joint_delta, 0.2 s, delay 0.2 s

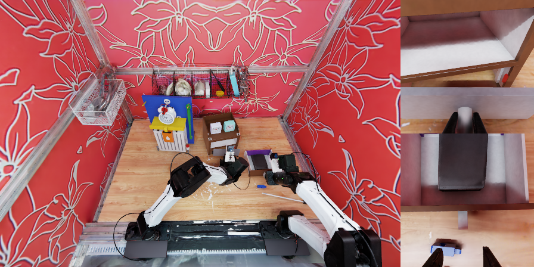R joints 2 53 30 -38 -1 0, 227 -295 81, 48 2 -88, 3 -100 -1, 42. L joints -61 134 81 15 -54 -32, 383 -91 51, 93 1 -36, 0 -100 -1, 14. Camera -153 63 862, 66 0 -75, -1 -100 -1

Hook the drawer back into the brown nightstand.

R502506488531501490501 L512536510549502509486
